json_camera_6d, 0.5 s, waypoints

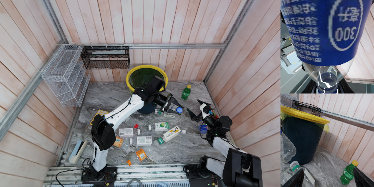R 332 76 794, -57 -68 47, 79 -60 8, 82. L 203 86 658, 88 47 -9, 48 -88 4, 29. Camera 891, 0 -63 -77
{"right": {"position": [0.332, 0.076, 0.794], "rotation": [-0.225, -0.417, -0.881, 0.793, -0.603, 0.083], "gripper": 0.082}, "left": {"position": [0.203, 0.086, 0.658], "rotation": [0.062, 0.081, 0.995, 0.477, -0.878, 0.042], "gripper": 0.029}}

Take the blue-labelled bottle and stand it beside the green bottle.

{"right": {"position": [0.270, 0.126, 0.701], "rotation": [-0.268, -0.195, -0.944, 0.491, -0.870, 0.040], "gripper": 0.081}, "left": {"position": [0.203, 0.086, 0.658], "rotation": [0.060, 0.080, 0.995, 0.476, -0.878, 0.042], "gripper": 0.022}}
